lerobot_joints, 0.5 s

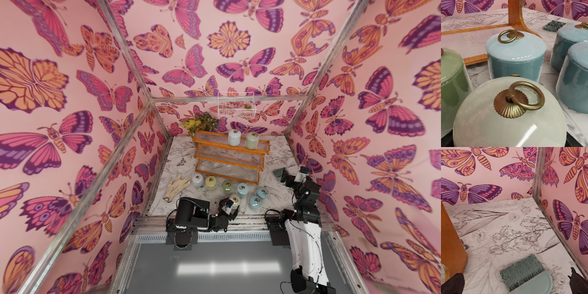R joints -14 16 25 -24 -1 0, 225 -354 226, 94 -20 -26, -21 -98 0, 94. L joints -94 106 12 70 -50 -19, 109 -3 49, 73 -62 -27, -65 -76 -1, 78. Camera -114 70 893, 63 0 -77, -1 -100 -1
{"right_j1.pos": -13.8, "right_j2.pos": 15.6, "right_j3.pos": 24.7, "right_j4.pos": -24.1, "right_j5.pos": -1.4, "right_j6.pos": -0.3, "right_grip.pos": 100, "left_j1.pos": -93.7, "left_j2.pos": 106.2, "left_j3.pos": 12.0, "left_j4.pos": 69.6, "left_j5.pos": -50.5, "left_j6.pos": -18.6, "left_grip.pos": 83}

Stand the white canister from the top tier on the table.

{"right_j1.pos": -13.8, "right_j2.pos": 15.6, "right_j3.pos": 24.7, "right_j4.pos": -24.1, "right_j5.pos": -1.4, "right_j6.pos": -0.3, "right_grip.pos": 100, "left_j1.pos": -95.4, "left_j2.pos": 99.1, "left_j3.pos": 11.4, "left_j4.pos": 62.9, "left_j5.pos": -52.3, "left_j6.pos": -19.1, "left_grip.pos": 100}
